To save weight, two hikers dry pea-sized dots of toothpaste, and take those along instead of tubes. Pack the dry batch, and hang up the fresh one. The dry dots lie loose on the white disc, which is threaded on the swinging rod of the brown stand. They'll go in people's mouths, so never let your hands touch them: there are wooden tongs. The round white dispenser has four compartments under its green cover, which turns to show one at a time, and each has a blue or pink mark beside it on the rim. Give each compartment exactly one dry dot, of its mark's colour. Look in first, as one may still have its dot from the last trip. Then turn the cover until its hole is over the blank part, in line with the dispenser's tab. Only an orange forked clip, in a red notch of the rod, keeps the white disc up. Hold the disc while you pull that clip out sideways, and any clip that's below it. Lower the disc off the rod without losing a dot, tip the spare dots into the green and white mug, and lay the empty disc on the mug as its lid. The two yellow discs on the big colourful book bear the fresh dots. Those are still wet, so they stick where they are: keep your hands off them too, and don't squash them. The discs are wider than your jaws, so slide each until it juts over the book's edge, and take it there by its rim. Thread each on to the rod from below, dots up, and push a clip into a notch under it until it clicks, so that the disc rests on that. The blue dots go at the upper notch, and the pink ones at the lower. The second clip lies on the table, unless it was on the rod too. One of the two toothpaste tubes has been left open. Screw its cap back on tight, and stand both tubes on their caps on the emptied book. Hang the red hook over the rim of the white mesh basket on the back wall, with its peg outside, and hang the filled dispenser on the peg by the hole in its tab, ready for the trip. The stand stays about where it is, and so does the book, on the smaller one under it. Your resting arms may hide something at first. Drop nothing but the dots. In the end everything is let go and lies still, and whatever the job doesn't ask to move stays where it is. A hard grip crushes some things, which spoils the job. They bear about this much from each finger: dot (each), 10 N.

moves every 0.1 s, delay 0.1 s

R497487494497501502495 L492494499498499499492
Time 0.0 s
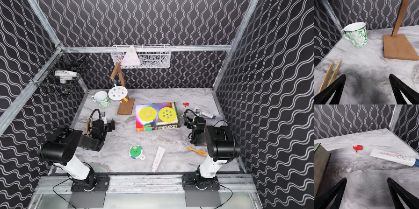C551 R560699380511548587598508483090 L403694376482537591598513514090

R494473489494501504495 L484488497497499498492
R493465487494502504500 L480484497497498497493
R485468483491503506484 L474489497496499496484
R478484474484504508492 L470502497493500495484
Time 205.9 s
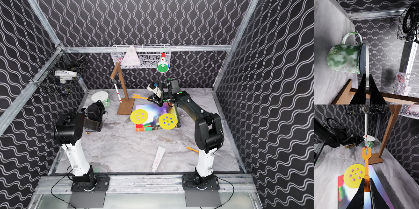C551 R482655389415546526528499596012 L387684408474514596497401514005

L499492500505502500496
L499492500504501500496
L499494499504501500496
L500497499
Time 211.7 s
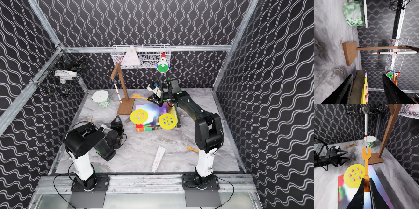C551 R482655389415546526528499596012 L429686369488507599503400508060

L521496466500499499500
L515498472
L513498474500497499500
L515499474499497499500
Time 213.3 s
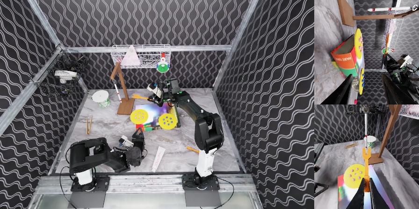C551 R482655389415546526528499596012 L468682346505506600501400506060

L537505493496505502500
L530505493497504502500
L530506494496505503500
L532508495496506504500
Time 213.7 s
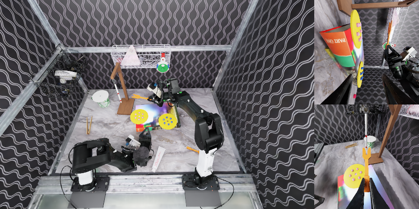C551 R482655389415546526528499596012 L479681345509508599501400508060

L540505495495507502500
L533506495496506502500
L528508495496506503500
L523509495496505503500
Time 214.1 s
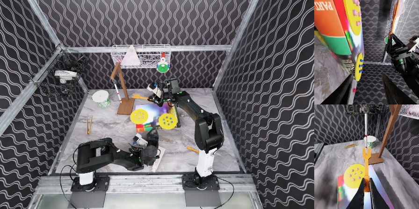C551 R482655389415546526528499596012 L490680345515510598500401510060

L522508496496505503500
L520506495496504502500
L516506495497503502500
L513507495497503502500
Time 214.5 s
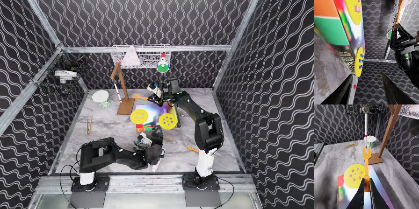C551 R482655389415546526528499596012 L497680346519513597502401513060

L511507495497503502500
L510506496498502502500
L510505496498502501500
L510505496
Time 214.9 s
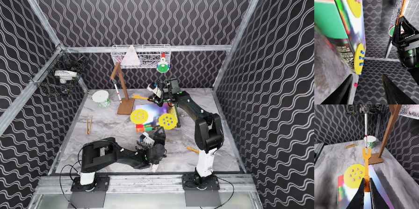C551 R482655389415546526528499596012 L501681346521514597502401514060

L508505495
L505505495
L503505494
L501505495
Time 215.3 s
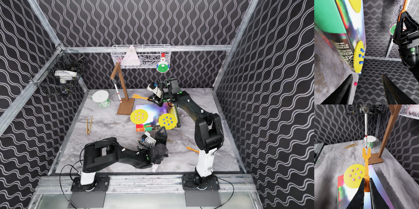C551 R482655389415546526528499596012 L503681346522515596503401514060

L501504495
L501504495
L501504495
L500503496
L499502498
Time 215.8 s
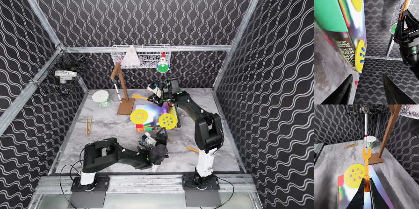C551 R482655389415546526528499596012 L503682345523516596503401515060

hold
hold
hold
hold
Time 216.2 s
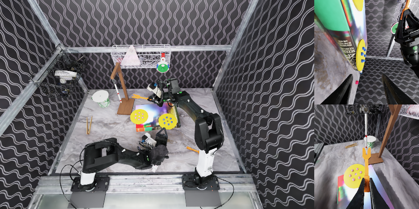C551 R482655389415546526528499596012 L503682345523516596504401516060

L504507509
L508514517
L509514519
L506508517
L506499517
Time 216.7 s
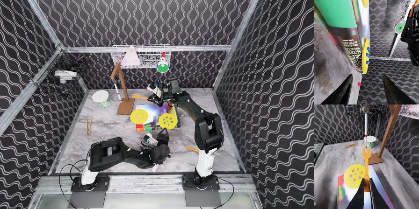C551 R482655389415546526528499596012 L505687347522517596505402517060

L508495518501502498500
L509497521501502498500
L507500522
L505500516
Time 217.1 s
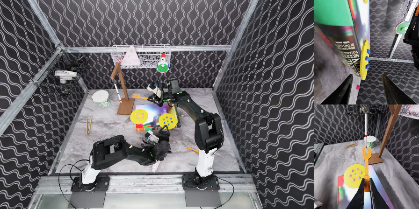C551 R482655389415546526528499596012 L506688353521517596503401516060

L504499509
L504497504
L504496503
L503496503
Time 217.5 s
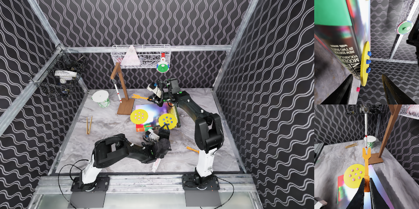C551 R482655389415546526528499596012 L507688355522517596504401517060

L503497503
L502497503
L501498502
L500499502500501500460
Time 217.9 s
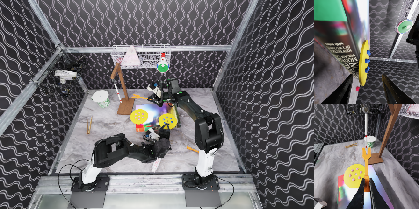C551 R482655389415546526528499596012 L508688355523516596504401516060

L500499501500500500460
L499500500500500500460
L499500500500500500479
L499500500500500500492
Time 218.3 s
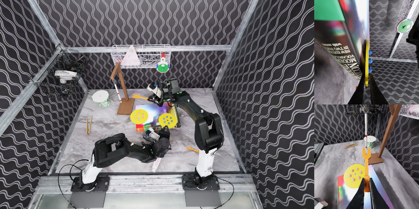C551 R482655389415546526528499596012 L508687356524516596503401516007

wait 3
L497492500
L496482500
L482478502500502501496
L469474505500504501496
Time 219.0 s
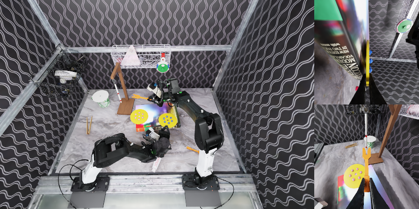C551 R482655389415546526528499596012 L508687356524517596504401516005

L459471507500505499496
L459470507501505498496
L463470505501507497496
L464471503502508496496
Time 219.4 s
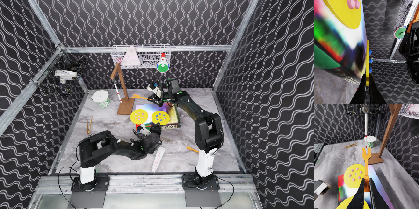C551 R482655389415546526528499596012 L493682359526520595508402518005

L478476501502507496496
L477476501502507495496
L475476501502508495496
L465476500502508496496
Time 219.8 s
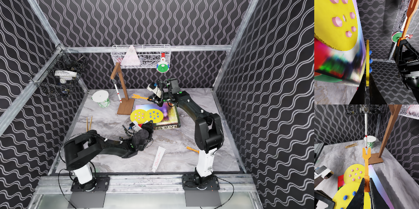C551 R482655389415546526528499596012 L483679360530521593509402519005

L474476502503506495496
L476479500503507496496
L474484499502508497496
L466485498502509498496
